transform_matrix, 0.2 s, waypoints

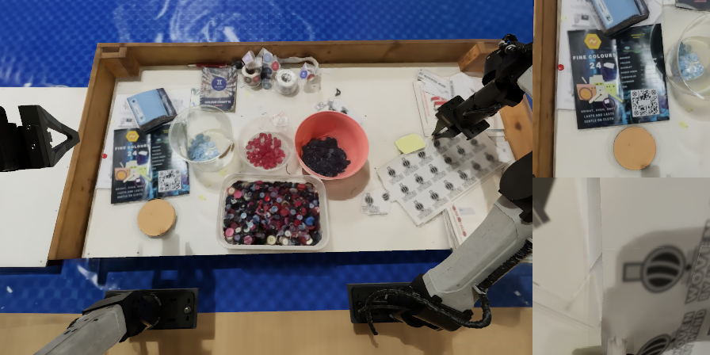R 412 -461 39, -3 2 -100, -86 -51 2, 8. L 277 327 317, 46 -2 -89, 2 -100 3, 94. Camera 130 20 606, 28 -2 -96, -2 -100 1
right matrix: 0.511 -0.859 -0.029 0.412 -0.859 -0.512 0.019 -0.461 -0.032 0.015 -0.999 0.039; gripper: 0.008
left matrix: 0.887 0.023 0.461 0.277 0.034 -0.999 -0.017 0.327 0.461 0.031 -0.887 0.317; gripper: 0.094

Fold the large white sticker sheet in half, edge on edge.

right matrix: 0.525 -0.851 -0.013 0.378 -0.851 -0.525 0.008 -0.478 -0.014 0.007 -1.000 0.114; gripper: 0.000
